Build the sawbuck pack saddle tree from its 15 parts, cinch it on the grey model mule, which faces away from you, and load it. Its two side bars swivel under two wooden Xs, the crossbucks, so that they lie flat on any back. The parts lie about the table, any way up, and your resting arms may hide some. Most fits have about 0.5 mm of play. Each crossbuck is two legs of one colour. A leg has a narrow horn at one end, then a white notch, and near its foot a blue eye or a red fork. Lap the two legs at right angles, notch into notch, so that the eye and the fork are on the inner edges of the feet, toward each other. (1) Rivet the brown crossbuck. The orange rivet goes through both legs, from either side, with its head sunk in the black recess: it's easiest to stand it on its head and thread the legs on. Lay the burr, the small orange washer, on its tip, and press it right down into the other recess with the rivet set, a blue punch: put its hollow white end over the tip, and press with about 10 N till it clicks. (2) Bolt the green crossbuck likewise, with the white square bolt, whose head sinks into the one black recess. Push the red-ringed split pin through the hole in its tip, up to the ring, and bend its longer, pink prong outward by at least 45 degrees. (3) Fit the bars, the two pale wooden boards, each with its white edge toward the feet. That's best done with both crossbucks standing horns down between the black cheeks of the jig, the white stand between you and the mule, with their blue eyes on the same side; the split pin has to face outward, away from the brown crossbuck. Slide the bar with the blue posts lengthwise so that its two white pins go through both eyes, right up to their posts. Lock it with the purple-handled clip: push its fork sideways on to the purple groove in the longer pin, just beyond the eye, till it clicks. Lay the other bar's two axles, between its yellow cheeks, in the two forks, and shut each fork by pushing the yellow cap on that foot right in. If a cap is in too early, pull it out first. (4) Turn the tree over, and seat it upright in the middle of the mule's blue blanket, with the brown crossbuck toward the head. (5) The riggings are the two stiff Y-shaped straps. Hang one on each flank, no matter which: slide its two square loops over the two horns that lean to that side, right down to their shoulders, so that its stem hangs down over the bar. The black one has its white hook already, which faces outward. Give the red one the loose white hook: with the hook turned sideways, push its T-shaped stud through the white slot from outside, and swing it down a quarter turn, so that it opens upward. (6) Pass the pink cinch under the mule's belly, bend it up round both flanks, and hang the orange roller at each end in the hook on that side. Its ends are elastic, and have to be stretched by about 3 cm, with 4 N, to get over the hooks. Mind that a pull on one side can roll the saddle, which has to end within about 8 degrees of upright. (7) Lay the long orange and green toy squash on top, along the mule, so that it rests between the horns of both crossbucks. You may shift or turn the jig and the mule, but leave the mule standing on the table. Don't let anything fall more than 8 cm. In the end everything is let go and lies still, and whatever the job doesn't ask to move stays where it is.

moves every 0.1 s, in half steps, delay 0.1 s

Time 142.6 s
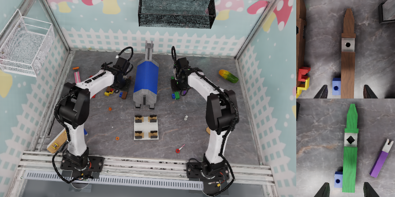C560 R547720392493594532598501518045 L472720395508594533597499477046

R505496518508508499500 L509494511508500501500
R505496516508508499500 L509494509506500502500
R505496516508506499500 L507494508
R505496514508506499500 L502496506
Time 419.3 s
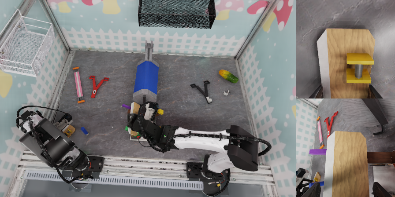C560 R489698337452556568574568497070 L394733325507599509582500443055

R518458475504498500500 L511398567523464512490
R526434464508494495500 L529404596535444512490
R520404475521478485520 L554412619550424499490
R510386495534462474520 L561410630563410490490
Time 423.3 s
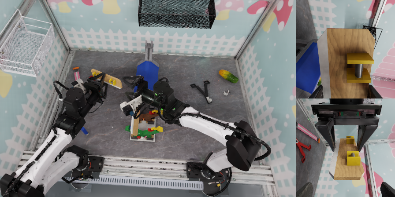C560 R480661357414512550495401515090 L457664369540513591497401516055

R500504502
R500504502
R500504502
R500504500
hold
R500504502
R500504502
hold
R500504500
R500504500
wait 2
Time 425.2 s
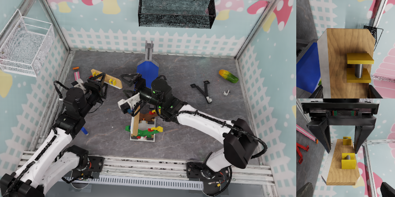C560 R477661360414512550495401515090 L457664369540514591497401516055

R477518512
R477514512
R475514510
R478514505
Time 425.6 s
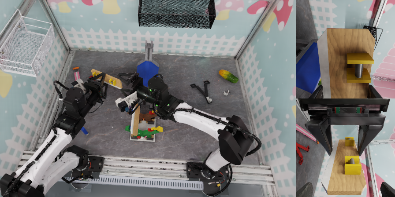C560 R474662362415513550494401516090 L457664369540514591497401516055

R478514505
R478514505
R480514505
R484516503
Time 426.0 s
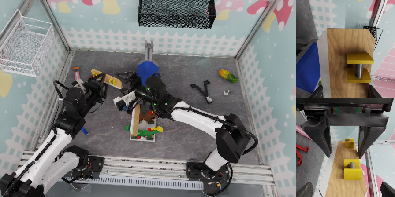C560 R473662363414513550494401516090 L457664369540514591497401516055

R488516501
R488512501
R490510501
R494502500
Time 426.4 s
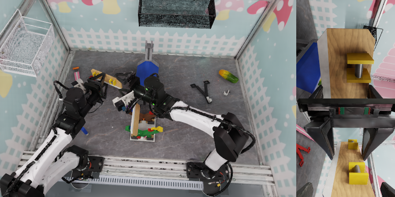C560 R471664363414515550493402517090 L457664369540514591497401516055

R498496500
R500492500
R500494500
hold
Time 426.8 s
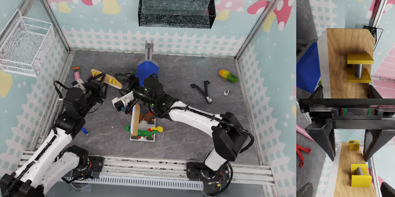C560 R471664363414514550493402516090 L457664369540514591497401516055

hold
hold
hold
R500500500500498500460
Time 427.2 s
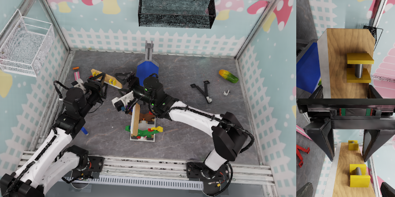C560 R471664363414514550494401516090 L458664369540514591497401516055

R500500500500498500460
R500500500500498500460
R500504500500498500460
R500504500500498500460
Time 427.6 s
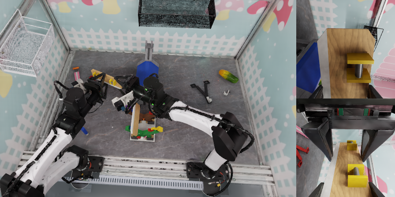C560 R471663363414513550494401516056 L458664369540514591498401516055

R500504500500498500460
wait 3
R498504498
R498504498
R500504498
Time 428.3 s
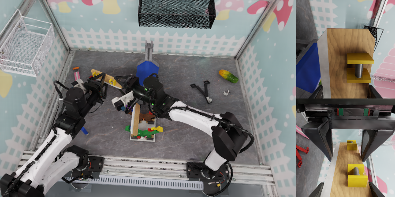C560 R471663363414513550494401515056 L457664369539514591498401516055

R500502498
R500504496
R500502496
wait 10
L500498500502500500539
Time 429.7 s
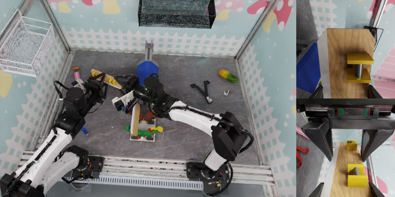C560 R471663363414513549494401515056 L457664369539514591498401516055

L500498500502500500539
L500500500500500500532
R502494506 L500508500
R503492510498506502490 L500510500
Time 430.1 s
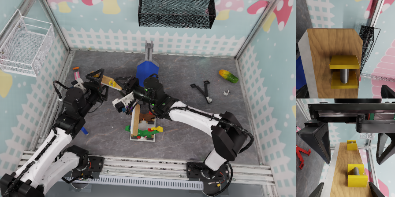C560 R470665362413514547493401515056 L458663370540512591496401514093

R503492510498506502490 L500510500
R503492508481508511490 L500510500
R503492508463510521490 L500510500
R502492506432512537490 L500510500
R500490504407514550490 L500510500
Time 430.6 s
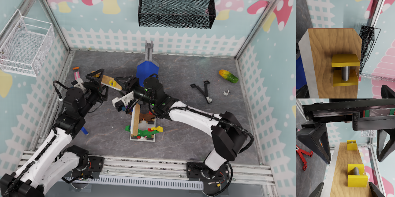C560 R471665362413514548498403525056 L458663369540512591496401515093

R500490504388516562490 L500506500
R500488504378518568490 L500504500
R500486504373520573490
R500486504371520575490
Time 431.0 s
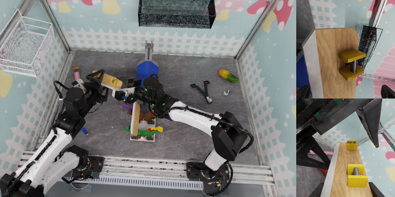C560 R471665362413515547524430567056 L458664369540514591497401516093

R500486504369520575490
R500486502369520575490
R498486502369518577490
R498486502369518577490
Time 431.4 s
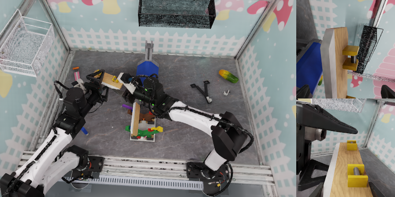C560 R471665362413515547547493588056 L458664369540514591497401516093

R498486502369518577490
R498486502369518575490
R498486502369518575490
R498486502369518575490
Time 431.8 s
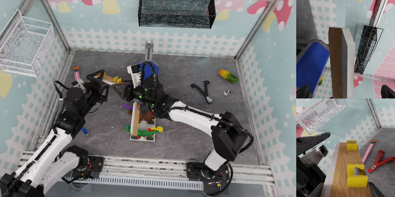C560 R471665362413515547545561565056 L458664369540514591497401516093

R498486502373518573490
R498484502378518570490
R498484502402514559490
R498484502423512547490
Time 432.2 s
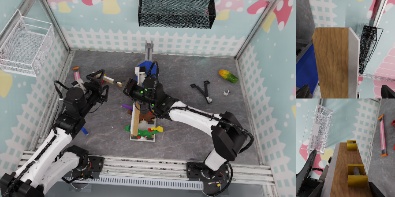C560 R471665363413514547522597512056 L458664369540514591497401516093

R498484502452508531490
R498484502473506520490
R498484502489504511490
R498484502496502506490
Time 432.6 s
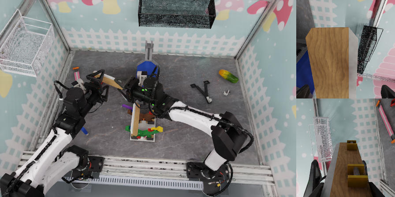C560 R471665363413514547508599485056 L458664369540514591497401516093

R498484502
R498482502
R498484502
R498484500
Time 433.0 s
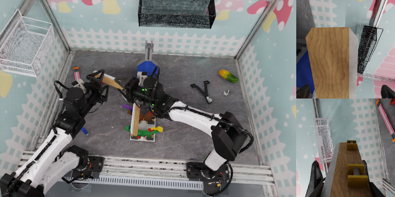C560 R471665363413514547506598483056 L458664369540514591497401516093

R498488500
R498492500
R500496498
hold
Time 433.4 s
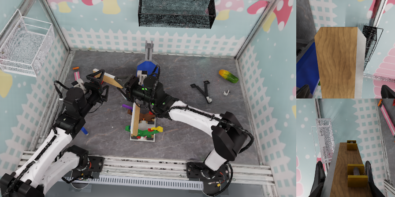C560 R471663363413513548505599484056 L458664369540514591497401516093

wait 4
L502502504500498500491
L505504510500496500491
L507506514500494498493
L503502516500492498500
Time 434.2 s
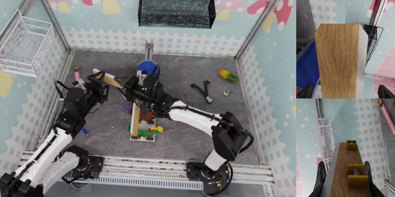C560 R470663363413512548505599484056 L459664369540514591498401516084

L499500512500492498500
L495496508502494496500
L494492502504494496500
L494490502504496496500
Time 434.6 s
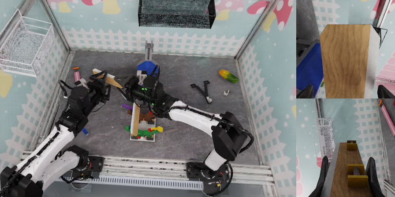C560 R470663363413512548505599484056 L460666371538516591499402518083

L494494500502496496500
L494494500
L496496500
L496496500
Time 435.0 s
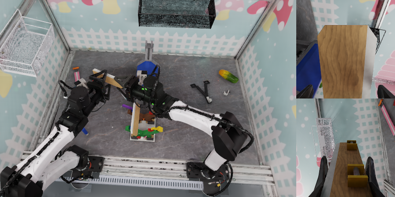C560 R470663363413512548505599484056 L459666371538515591498402517083

hold
hold
hold
hold
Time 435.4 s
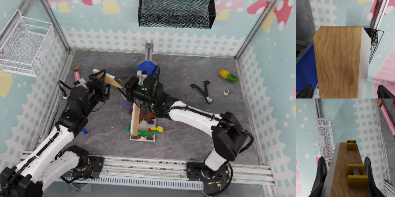C560 R471663363413513548506599484056 L459665371537514592496401517083

hold
hold
L500502500500500500460
L500502500500500500460
L500502500500500500460
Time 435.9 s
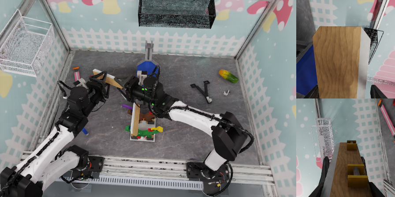C560 R471663363413512548505599484056 L459665371537514592496401517060

L500502500500500500460
L500502500500500500460
L500502500500500500460
R500502500500500500520
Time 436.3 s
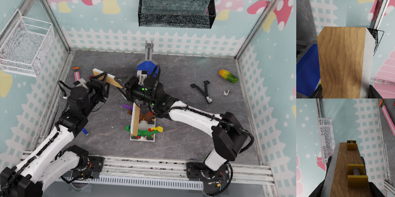C560 R471663363413512548505599485056 L459665371537514592497401517055

R500502500500500500520
R508502495500500500518
R515502491
R537500479
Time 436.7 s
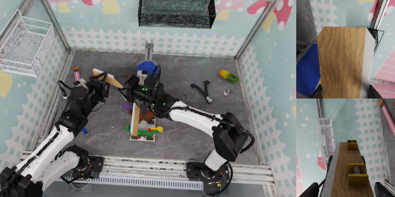C560 R471663363413512548505599485074 L459665371537514592497401517055

R554496472500500498500
R582506466501500486491
R598520463502498474491
R618552460501496454477
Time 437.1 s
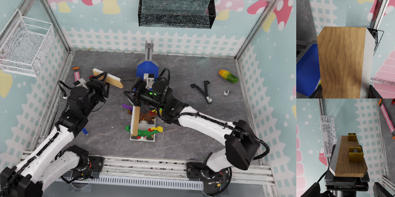C560 R480660356413512548506599487068 L459665371537514592496401517055

R629582453500492438482
R630608439495486428473 L512490499496506506490
R631624425491482424482 L522478499495510510490
R626634407485478427473 L557470490486528529490
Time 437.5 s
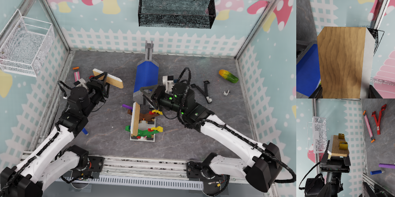C560 R501662349417527549527596493036 L459665371537515592497402517055

R623636395481476429482 L591466482479544548490
R615634386478474435477 L621492458472564566490
R610628382474472440486 L632534437465578581490
R579622396473474452500 L626574409462588589490
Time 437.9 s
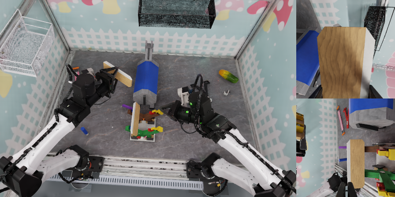C560 R520674335424550542553585496002 L474656370551528581519404521055

R550614412473478460500 L615592390462594593490
R518596441476484472500 L593596369466598586490
R502574466481490479500 L576594355467602582490
R499550484485496487500 L551604362471592570490
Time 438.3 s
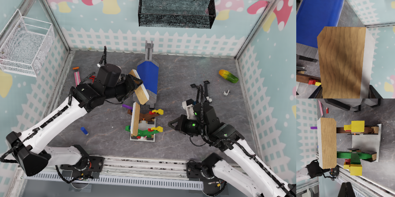C560 R527686323429563533565576497000 L496664358563562547563424515055

R502534496489500489500 L533610371474582560490
R502528500489502491500 L512610403479558544490
R502524500489502493500 L505598431484540529490
R502524500489502493500 L501586458489522519490
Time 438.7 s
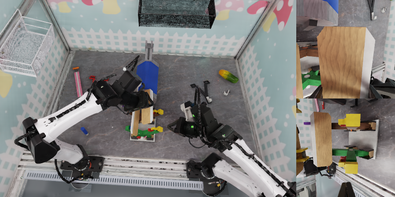C560 R527688322430564531567574497000 L505678342557580518582443494055

R502524500489502493500 L506578474491514513490
R502522500491502493500 L511558483492510507490
R504516498494502494500 L509542489494506504490
R504508496 L505526488494506504490
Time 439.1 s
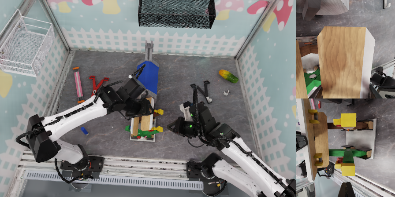C560 R527691323432567529569572495000 L505688340554583513584447491055

R504504496 L501520486494506504490
R502502496 L499518486494506506490
L495520484493506509490
L493520482493506509490
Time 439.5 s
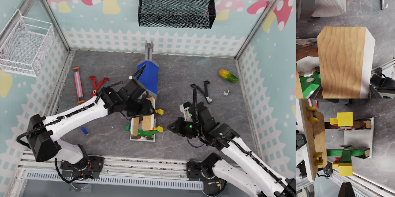C560 R527691322433568529570572494000 L507689340555582514583445490055

L493520484493504509490
L493518484493504509490
L491516487493504509490
L491512489494502506490
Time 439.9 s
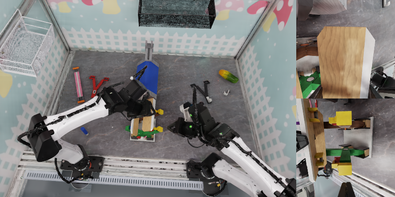C560 R527692322433568529570571493000 L507690339554583512584447490055

L493504492
L498500496
hold
hold
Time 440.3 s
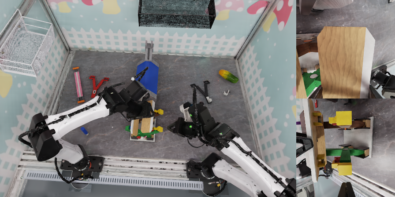C560 R527692322433568528570571494000 L506692338552585510585449490055

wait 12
L504502500
L508508499502498498490
L510510497
L512514499
L512510503506496496490
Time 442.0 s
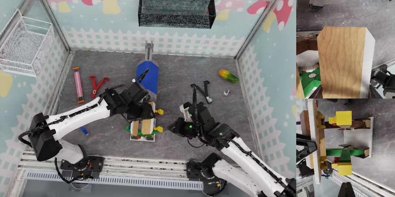C560 R527692322433568528570571494000 L507693336552585509585449490055

L512510505506496496490
L508508505506496496490
L507498510506498496490
L505494510506498498490
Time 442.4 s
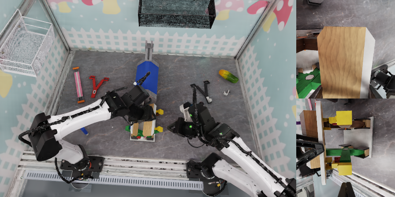C560 R527692322433568528570571494000 L508695336553584509585448491055

L505494508
L505494508
L505494508
L505494508
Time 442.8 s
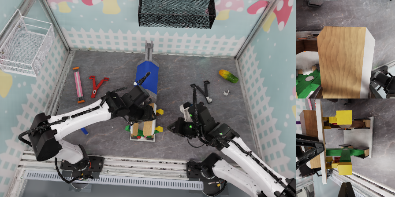C560 R527692322433568528570571494000 L508695336553584510585448490055

L502496506
L502496504
hold
hold
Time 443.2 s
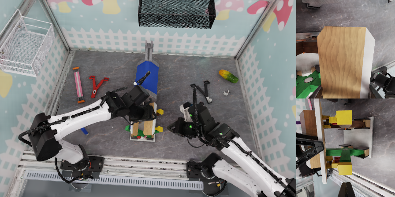C560 R527692322433568528570571494000 L508695337553584511585447490055

hold
L504502500
L508506501
L512510501
L514514499
L514520499
L514524499
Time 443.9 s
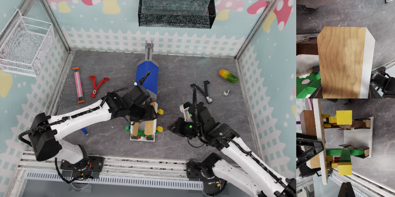C560 R527692322433568528570571494000 L510694337555583512584446489055

L512528501494498502490
L510526501494500504490
L508526499494500504490
L506524500496500504490
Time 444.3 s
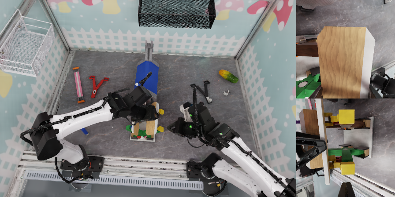C560 R527692322433568528570571494000 L511695337555583513584446489055

L504520498
L504518498
L504518498
L504518498
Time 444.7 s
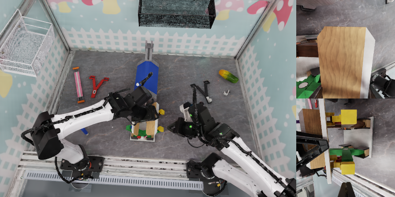C560 R527692322433568529570571494000 L511696337554583513584447489055

L502516498
L498514498
L494514496
L492514497
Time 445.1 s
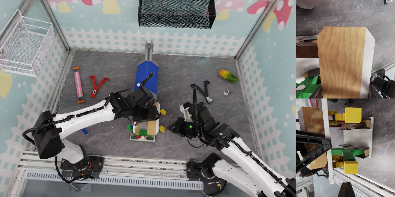C560 R527692322433568529570571494000 L513696337555582513583446489055

L492514497496500504490
L500500500500500500490
hold
hold
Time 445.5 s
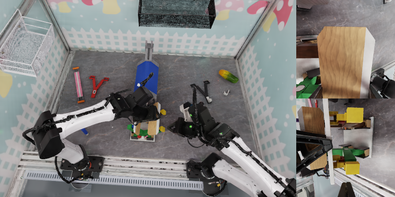C560 R527691322433568529570571494000 L513696337556582513583445489055

hold
L496502500
L492502501498498502490
L486504499496498504490
L480504499496496506490
L480504497496496506490
L476506498494496506490
L472506496493496509490
L472506496493496509490
L474506496495496508490
L484496499
L486494501
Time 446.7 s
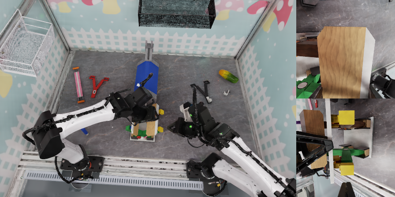C560 R527691322433568529570571494000 L511698337554583511584447492055

L486496501
L486494501
L486496501
L486496499
L488496499
